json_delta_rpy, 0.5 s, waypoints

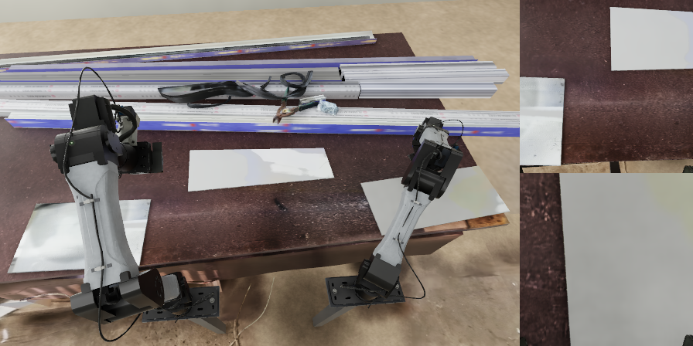R 395 -618 36, -14 -47 -87, -98 -2 17, 92. L 276 303 395, 49 -1 -87, 0 -100 1, 92. Camera -142 37 970, 53 -3 -84, -7 -100 -1

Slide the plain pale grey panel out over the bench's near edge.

{"right": {"position": {"x": -4.3, "y": -6.6, "z": -15.0}, "rotation": {"roll": -1.0, "pitch": 0.4, "yaw": -1.5}}}
